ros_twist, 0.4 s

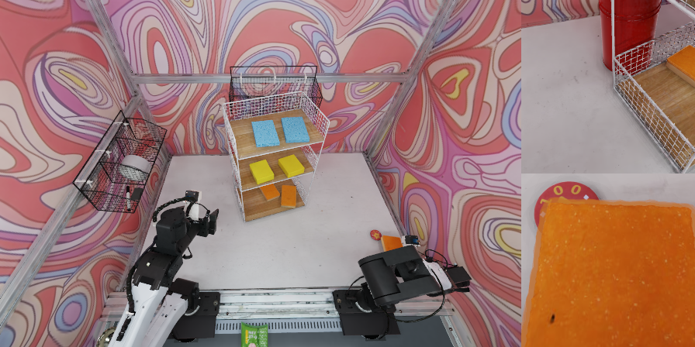R 136 -457 50, 69 -7 -72, -12 -99 -2, 57. L 238 245 252, 88 -21 -42, -24 -97 0, 90. Camera -132 57 884, 64 -1 -77, -1 -100 0

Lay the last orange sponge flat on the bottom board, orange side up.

right_twist: {linear: {x: 0.000, y: -0.002, z: 0.001}, angular: {x: 0.00, y: 0.01, z: 0.01}}
right_gripper: {position: 0.016}
left_twist: {linear: {x: 0.000, y: 0.000, z: 0.000}, angular: {x: 0.00, y: 0.00, z: 0.00}}
left_gripper: {position: 0.091}
